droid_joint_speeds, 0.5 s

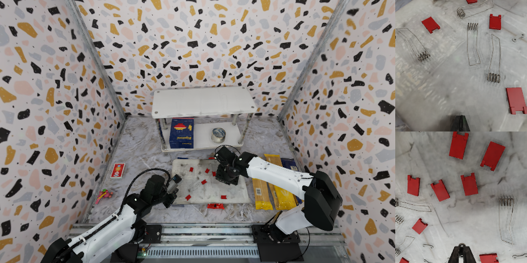R joints 45 87 60 -48 0 63, 219 -77 101, 18 19 -97, -29 -93 -23, 6. L joints -32 43 10 -13 12 12, 179 147 59, 47 -55 -69, -76 -66 1, 0. Camera -127 57 864, 65 -2 -76, -1 -100 1

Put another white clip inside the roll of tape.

[-0.18, 0.00, -0.19, 1.28, 0.58, -0.84, 0.99, 0.00, 0.00, 0.00, 0.00, 0.00, 0.00, 1.00]
